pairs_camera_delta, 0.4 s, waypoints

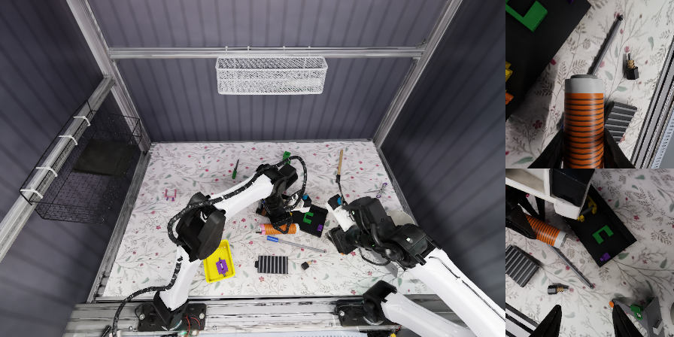R 250 191 737, -27 14 95, 86 -40 31, 52. L 104 202 839, 29 77 56, 23 51 -83, 37. Camera 872, 0 -63 -78

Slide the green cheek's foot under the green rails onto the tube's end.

R: position x=-5 y=-8 z=-3 rotation rx=+2.2 ry=-1.7 rz=+1.5 grip=+1 | L: position x=+48 y=-48 z=+22 rotation rx=+14.3 ry=+19.8 rz=+6.1 grip=-37
